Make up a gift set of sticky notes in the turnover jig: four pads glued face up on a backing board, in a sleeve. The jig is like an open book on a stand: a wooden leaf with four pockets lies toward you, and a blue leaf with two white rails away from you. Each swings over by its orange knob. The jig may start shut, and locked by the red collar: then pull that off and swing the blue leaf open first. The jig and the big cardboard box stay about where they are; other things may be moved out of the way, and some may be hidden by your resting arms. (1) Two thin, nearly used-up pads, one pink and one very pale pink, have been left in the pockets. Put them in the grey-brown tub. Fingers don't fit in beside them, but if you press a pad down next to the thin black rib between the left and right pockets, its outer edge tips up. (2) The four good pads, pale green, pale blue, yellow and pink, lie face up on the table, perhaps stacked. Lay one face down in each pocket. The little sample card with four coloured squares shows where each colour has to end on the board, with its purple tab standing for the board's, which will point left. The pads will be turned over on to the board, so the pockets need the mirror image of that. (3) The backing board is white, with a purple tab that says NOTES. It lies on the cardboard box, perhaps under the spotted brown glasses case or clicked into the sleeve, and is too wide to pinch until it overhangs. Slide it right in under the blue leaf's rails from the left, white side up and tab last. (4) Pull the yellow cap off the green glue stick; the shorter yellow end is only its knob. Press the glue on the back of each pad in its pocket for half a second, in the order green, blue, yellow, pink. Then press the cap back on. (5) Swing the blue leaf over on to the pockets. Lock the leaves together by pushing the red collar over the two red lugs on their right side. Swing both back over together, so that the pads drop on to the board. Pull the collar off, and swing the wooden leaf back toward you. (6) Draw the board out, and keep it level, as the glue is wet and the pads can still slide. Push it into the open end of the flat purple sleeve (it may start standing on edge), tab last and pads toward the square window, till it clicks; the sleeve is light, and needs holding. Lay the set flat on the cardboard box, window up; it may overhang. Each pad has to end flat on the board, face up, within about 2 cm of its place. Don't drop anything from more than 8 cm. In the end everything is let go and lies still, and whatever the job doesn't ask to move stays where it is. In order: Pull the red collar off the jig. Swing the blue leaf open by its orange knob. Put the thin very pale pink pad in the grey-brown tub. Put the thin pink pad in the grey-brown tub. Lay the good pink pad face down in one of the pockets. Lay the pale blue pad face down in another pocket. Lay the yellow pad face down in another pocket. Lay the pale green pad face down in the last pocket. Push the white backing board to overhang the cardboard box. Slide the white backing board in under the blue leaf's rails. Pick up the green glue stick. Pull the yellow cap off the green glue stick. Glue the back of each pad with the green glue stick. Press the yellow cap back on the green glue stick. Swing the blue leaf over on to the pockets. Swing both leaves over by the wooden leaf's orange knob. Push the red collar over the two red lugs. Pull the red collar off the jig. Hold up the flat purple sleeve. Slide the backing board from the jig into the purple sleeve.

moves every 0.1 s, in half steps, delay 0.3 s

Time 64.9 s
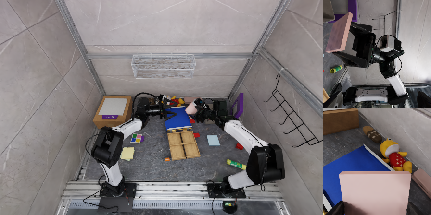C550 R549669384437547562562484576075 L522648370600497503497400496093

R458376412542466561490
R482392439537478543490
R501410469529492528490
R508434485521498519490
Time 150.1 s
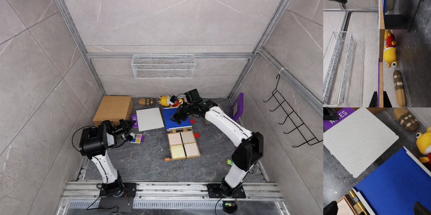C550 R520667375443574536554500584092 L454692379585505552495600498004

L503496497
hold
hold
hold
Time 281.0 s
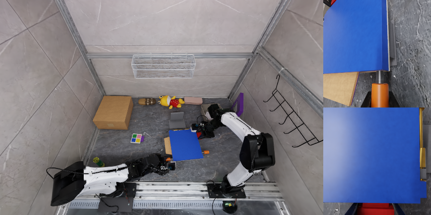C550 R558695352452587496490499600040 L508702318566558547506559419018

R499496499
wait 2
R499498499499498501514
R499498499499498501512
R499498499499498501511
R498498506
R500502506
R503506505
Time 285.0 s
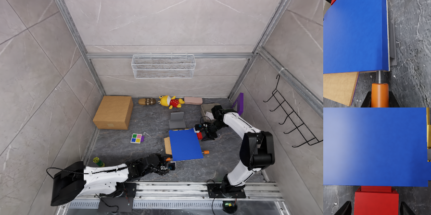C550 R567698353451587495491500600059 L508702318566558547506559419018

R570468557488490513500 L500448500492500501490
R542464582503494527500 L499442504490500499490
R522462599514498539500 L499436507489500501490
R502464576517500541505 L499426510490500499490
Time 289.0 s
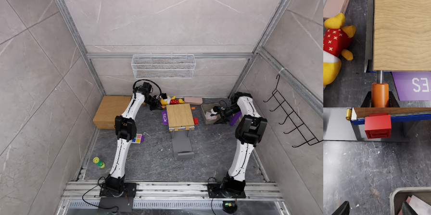C550 R588693381432574498493496600063 L501690406567574508507504400018

R429474517511504502500 L502528507491498492490
R446478519511504502500 L503524505494498492490
R462480519511506502500 L503518505494498492490
R477482520511504502500 L502512504494498492490
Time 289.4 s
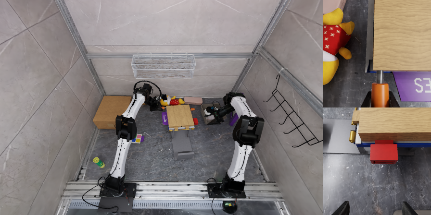C550 R577691379433574495490498600063 L501693407567574507507503400018

R487482518511504502500 L503502503495498493490
R490482518513502503500 L503502503494498492490
R488482516513502503500 L503502503495498493490
R490482515511502502500 L503502503495498493490
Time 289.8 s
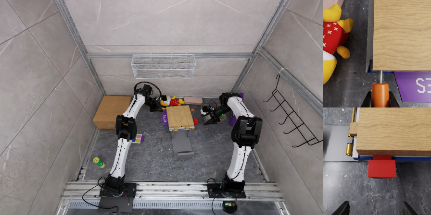C550 R572691379433574496492498600063 L501695407567574506507502400018

R490480515511500502500 L503502503495498493490
R489482512510500504500 L503502503495498493490
R492486509507500504500 L503500503495498493490
R496492507 L503498503498498493490
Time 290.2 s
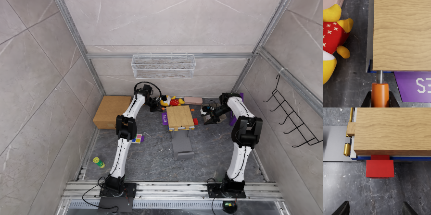C550 R572690380433574498493496600063 L501696407567574506507502400018

R499496504 L503498503
L503498503
L503498503
hold
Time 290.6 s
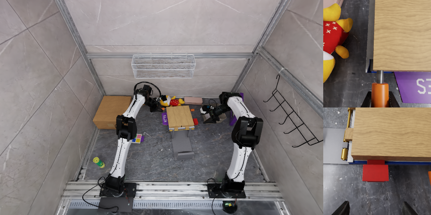C550 R570688381432573500493493599063 L501696407568573505508499400018

hold
hold
hold
hold
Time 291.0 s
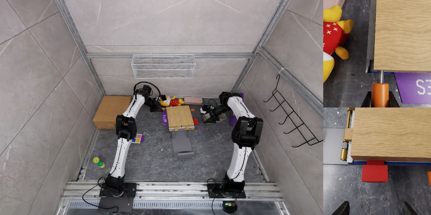C550 R570688381432573501493492599063 L501696407570571504508498400018

hold
R489518501496500499500
R477536499491500498500
R460548497490500499500
R450562493486502498500
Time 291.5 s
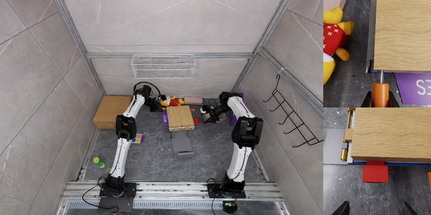C550 R570688381432573501493492599063 L501696408571571505508498400018

R453554496489502498500
R460538500493504499500
R476528503
R489522501
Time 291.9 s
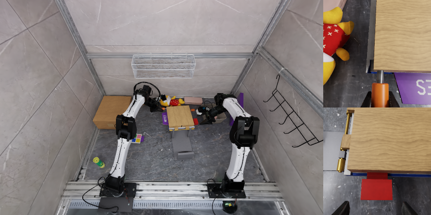C550 R563693380432573497492496600063 L502696408571570505508498400018

R496514502
R499512499
R498512496
R500512494
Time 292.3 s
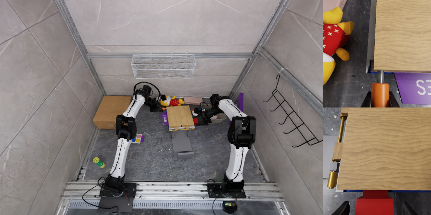C550 R559695380432573497493497600063 L502696408571570505508498400018

R500512494497500500460
R500510494499500499460
R500506497500500500460
R501506499500500500460
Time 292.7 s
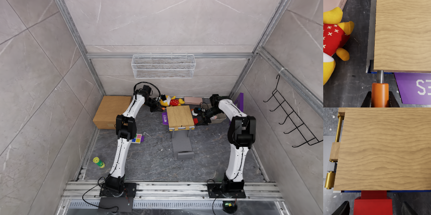C550 R559696381432573497494498600054 L502696408571570505508498400018

R499506499499498499460 L496498499
R497506500499498499460 L494498498
R492504501 L490498496
R486504501499496499490 L487498497500498506490
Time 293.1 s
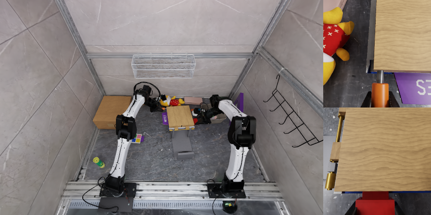C550 R559696380432573498494498600040 L502696408571570505508498400018

R480504504 L481498494500496506490
R479504506499494499490 L474498493500496506490
R478504507499494499490 L470500492500494506490
R472504507499494501490 L461498490496492507490
R468504509497494503490 L457498488495492506490
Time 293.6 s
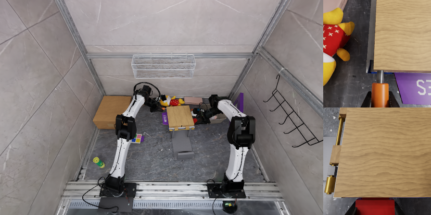C550 R558696380432573497493497600040 L502696408571570506508500400018

R465504509499492504490 L452500487492490509490
R466504508499492507490 L455500487492490509490
R469504505499494507490 L458500487491492510490
R472504505499494507490 L461500487491492510490
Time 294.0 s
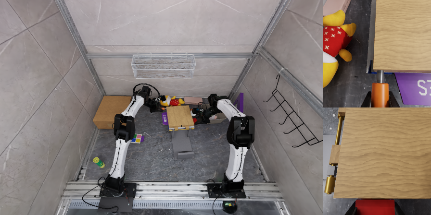C550 R557696381434575496492498600040 L501696408572569508509503400018

R473504503499494507490 L464500487491494510490
R473504503499494507490 L464500487491494510490
R473504503499494507490 L464500487491494510490
R475504502499494507490 L467500486491494510490
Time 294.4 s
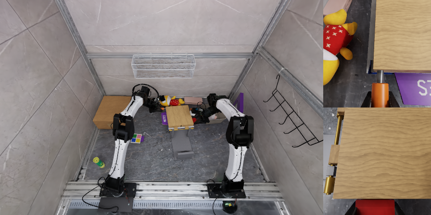C550 R556696381435576496491498600040 L500696408573568509510503401018

R479504500496496507490 L471500488492494512490
R484504497496498507490 L479500487495496512490
R488504495496498504490 L484500488496498510490
R493504493 L491500489498500509490
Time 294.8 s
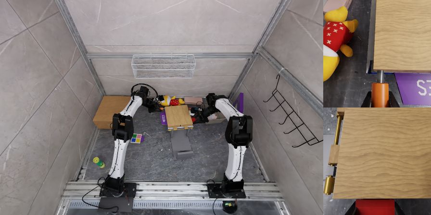C550 R555696382434575496490497599040 L498696408573568509511501401018

R495504493 L495502490499500507490
R498504493 L498502493499500507490
R500504494 L501502496
R501504493 L504502496
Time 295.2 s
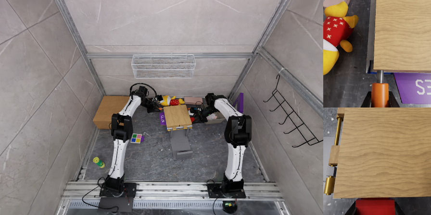C550 R553696382433574495489496599040 L496696407571570508513499401018

R504504493 L504500498
R504504493 L504500498
R504504493 L504500498
R504504493 L505500497
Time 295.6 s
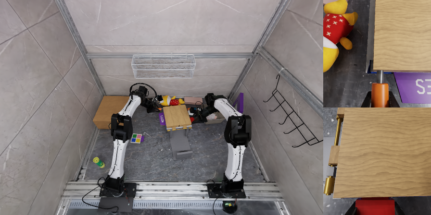C550 R553696383432573495489496599040 L495696406570571509513499401018

R504504493 L505500497
R504504493 L504500498
R504504493 L504500498
R508504494 L504500498
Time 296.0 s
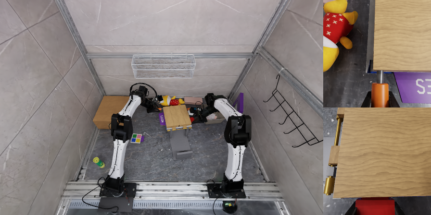C550 R553696383432573495489496599040 L495696406569572509513500401018

R512504495 L504500498
R525504496 L504500498
R537504498 L504500498
R551504500 L504502498
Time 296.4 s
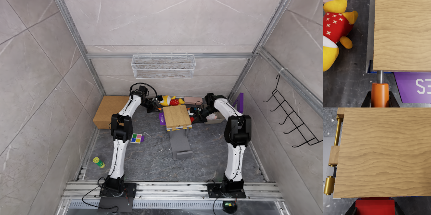C550 R553696383432573495489496599040 L495696406568572509513500401018

R562504502
R585502503500502494490
R608498508505504491490
R635488499509508487490
R660478495516512485490
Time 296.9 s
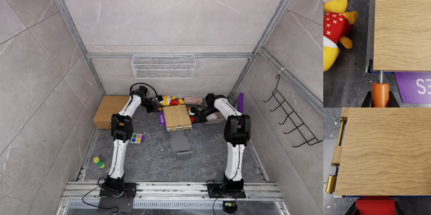C550 R553696382429570493487497599040 L495696406568572509513500401018

R662468456513528482490 L492498506
R658456421512542481490 L478494510
R653462379508556475490 L463484515508498499490
R643468357500566473490 L439478526510492501490
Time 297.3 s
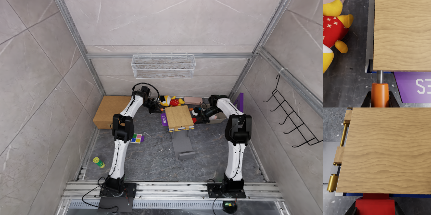C550 R558696380425566491486498599040 L500696404569572507512498401018

R600496345496564480490 L427470543516486503490
R568532375506558481490 L435458544519486503490
R565574405510556482490 L446446537523488504490
R573594423512556481490 L455436532523490504490
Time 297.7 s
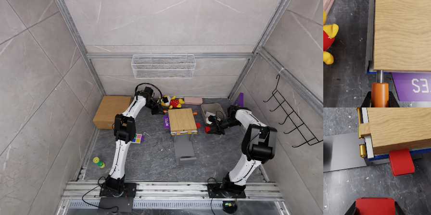C550 R575694361427568506509501600040 L504694399571571500506494400018

R571598450517548478490 L459412520527490505490
R568598469520538478490 L462392509530492505490
R561584501523526475490 L467376489533492505490
R557574523524516473490 L472370475536492505490
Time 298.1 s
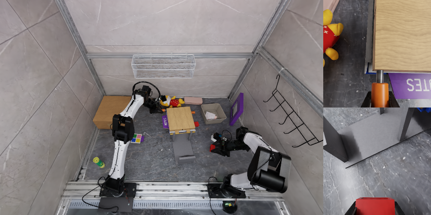C550 R579705331431570519537512592040 L501690399571571502508494401018

R553550539524508473490 L475380459536492505490
R554536542523506475490 L480390450536492505490
R552522541523506475490 L485406441534494506490
R548516537521506476490 L488418436533494505490
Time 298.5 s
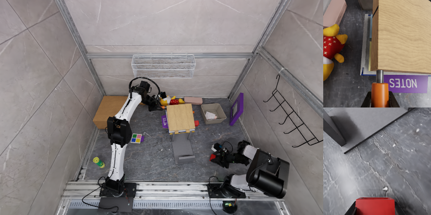C550 R580717324433570526548514587040 L501676394570571507509501400018

R544512531517506478490 L491432428533494505490
R543508530516506479490 L492442421533494505490
R544508528514506478525 L493458414533494505490
R544508528514506478525 L497470409531494504490
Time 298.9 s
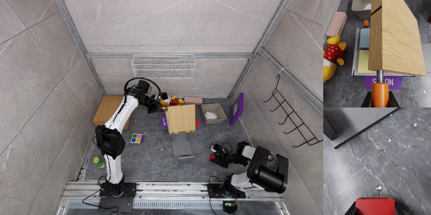C550 R581721325434570528548510587040 L501660379569571515510511401018

R544508528514506478523 L498486412529494504490
R537506525514504481500 L501498415526494504490
R528488520510502485500 L501510426523496504490
R516470515509500490500 L502518432521494503490
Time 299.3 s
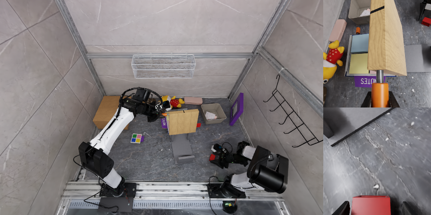C550 R583721326436571530549508587063 L503654361568569524510523403018

R518436519505506491500 L501526442519494503490
R520410523499510492500 L501530448517494502490
R544400547492534485500 L500534457514494502490
R564404567486558480500 L501538463514494502490
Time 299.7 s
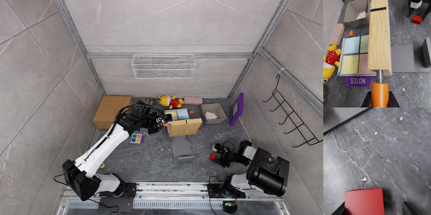C550 R587720329442574534551500586064 L504655345568567530510532406018

R580414582489582479500 L502540467511494502490
R592418592495598482500 L504544471511492502490
R604420600511608488495 L504548474511492502490
R610412611526612491495 L504550477511492502490
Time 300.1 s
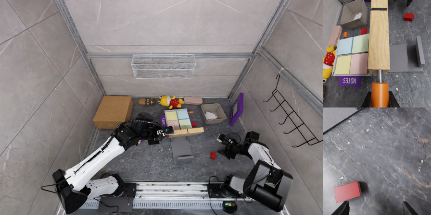C550 R595705338458579544563491577064 L504659334567566534509538408018

R612406615543610500500 L503552481511492502490
R611396619557608505500 L505554486511492502490
R611388619570602511500 L505558488511492502490
R605384620579596514500 L505560491511492502490
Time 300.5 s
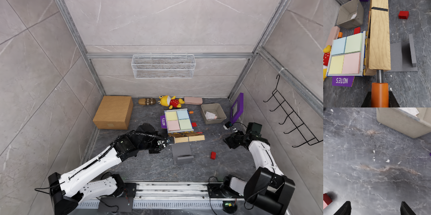C550 R607696350488581557591485540060 L505665327567565536508542410018

R596396615578582518500 L504562496511492502490
R586406608576570519500 L506562500513492503490
R571428595562550515500 L506564502514490502490
R556440590552534508500 L507564507516490503490
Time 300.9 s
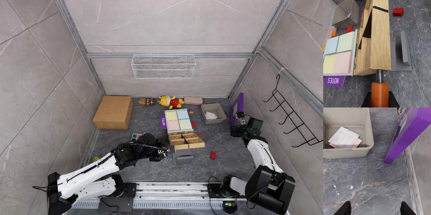C550 R620687363515568572599484495060 L505671321567564538508544411018

R538442569540520500500 L506564511517490502490
R525438554534512498500 L505562515519490503490
R515434537529506494500 L506562521521490503490
R509438532524504494500 L504558522523490504490
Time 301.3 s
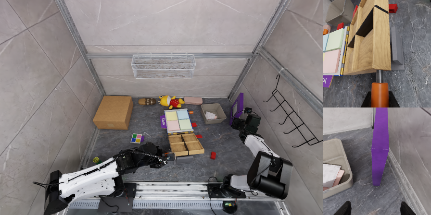C550 R631686376532553578593497464060 L506680316567564538507545411018

R507446528521502494500 L504556525524490503490
R506452527518502495500 L505554528524490503490
R506456524518502495500 L505550531524490503490
R504456522517502496500 L503546532526490501490
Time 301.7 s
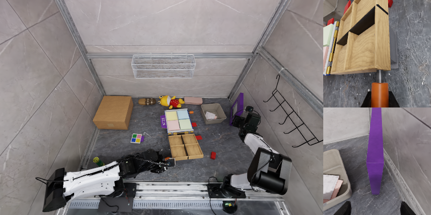C550 R632683378534549580592500461060 L506689313567563539507547412018

R504460520515502495500 L502538534526490501490
R504472514511502496500 L502530534527490500490
R502486507507500498500 L502518534524490500490
L502512534524490500490
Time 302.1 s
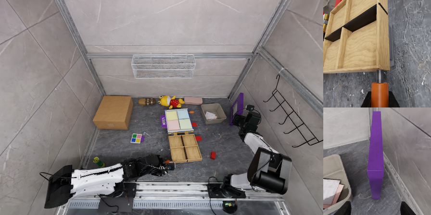C550 R633680380535545582592500461060 L506698312566564540507548413018

L502504534523492499490
R500504497 L501502533523492499490
R500506497 L500502530520492499520
R500506497 L499502528518492497520
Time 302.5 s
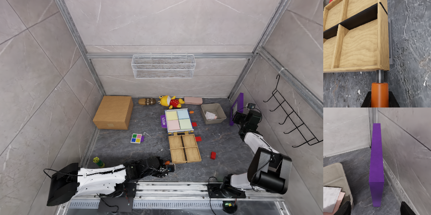C550 R633677382536541584592501460060 L506703313565563542506551414018

R500506497 L499502526515492498516
R500506497 L499510510508498499500
R500506497 L501510508508498499500
R500506497 L501508508507498501500
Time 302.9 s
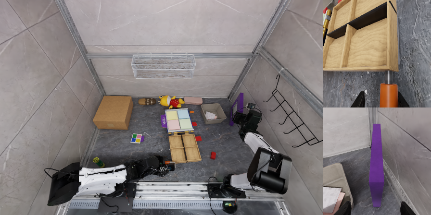C550 R633677382536540584592501460060 L506702316564560548509556417037

R499506499 L502504504
R499506499 L504498501
R499506499 L504496498
R499504499 L504498498
